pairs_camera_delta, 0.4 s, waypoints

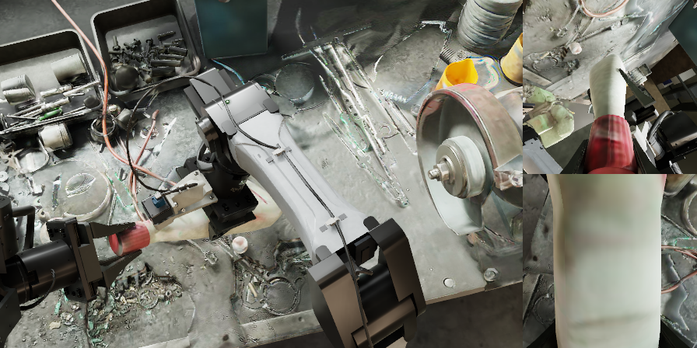R -85 62 805, -36 58 73, -54 -77 35, 69. L -175 87 715, 71 -23 66, -22 -97 -10, 36. Camera 903, 0 -38 -92

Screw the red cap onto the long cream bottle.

R: position x=-9 y=+5 z=-7 rotation rx=-1.3 ry=-1.8 rz=+0.4 grip=-40 | L: position x=+9 y=+4 z=+8 rotation rx=+2.4 ry=-1.0 rz=+4.6 grip=-36
